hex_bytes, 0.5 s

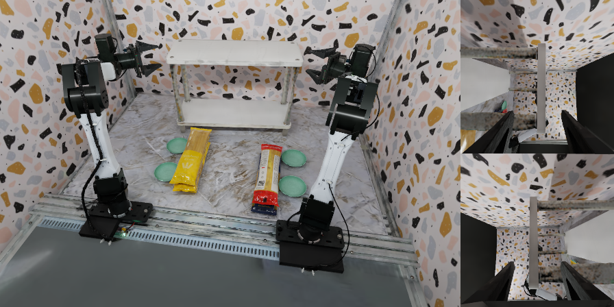R 297 439 974, -73 1 68, -1 100 -2, 70. L -284 440 1027, 91 1 42, 0 -100 4, 69. Camera 770, 0 68 74, 100 0 0

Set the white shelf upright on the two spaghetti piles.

7EE80181880B7E67EC4237F77FE80B7F47FE7FB422
